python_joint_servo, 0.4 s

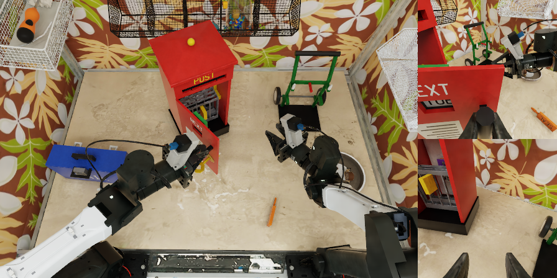R joints 8 83 27 43 -26 -7, 380 -177 150, 80 55 -23, 57 -82 1, 40. L joints -40 60 38 10 12 3, 263 37 256, 59 -78 -22, -80 -61 0, 16. Camera -5 10 855, 45 2 -89, 1 -100 -2
right.servo_j([0.131, 1.451, 0.464, 0.746, -0.460, -0.117])
right.gripper.move(0.040)
left.servo_j([-0.696, 1.053, 0.662, 0.166, 0.209, 0.058])
left.gripper.move(0.016)

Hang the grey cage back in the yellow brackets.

left.servo_j([-0.960, 1.330, 0.821, 0.286, -0.425, -0.096])
left.gripper.move(0.000)
